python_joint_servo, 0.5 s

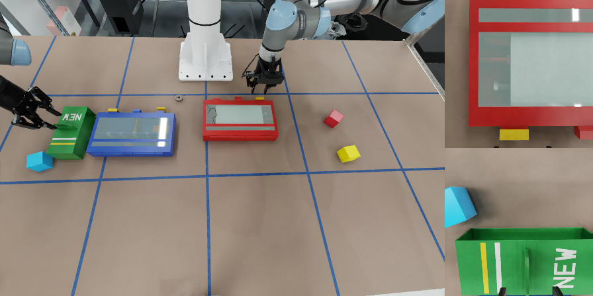R joints 59 -99 104 -55 136 141, 413 -531 125, 0 24 -97, -100 2 0, 52. L joints -17 -104 -120 -91 -100 -75, 256 224 86, 1 1 -100, -4 -100 -1, 52. Camera 803 7 704, -41 7 -91, 5 100 5
right.servo_j([1.026, -1.720, 1.816, -0.954, 2.367, 2.462])
right.gripper.move(0.052)
left.servo_j([-0.302, -1.809, -2.102, -1.581, -1.753, -1.313])
left.gripper.move(0.052)

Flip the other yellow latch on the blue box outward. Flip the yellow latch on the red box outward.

left.servo_j([-0.292, -1.758, -2.137, -1.599, -1.750, -1.320])
